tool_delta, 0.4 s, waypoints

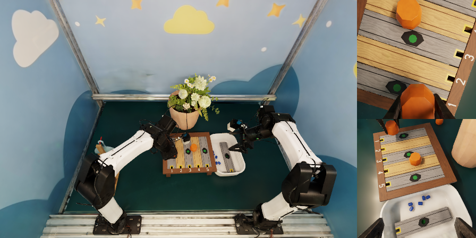R 263 683 439, -69 71 14, 20 1 98, 91. L -12 755 410, 37 92 14, 37 -1 -93, 37. Camera 890, 1 77 64, 100 -2 0

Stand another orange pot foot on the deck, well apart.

R500500500500500500501 L497512517498501503463
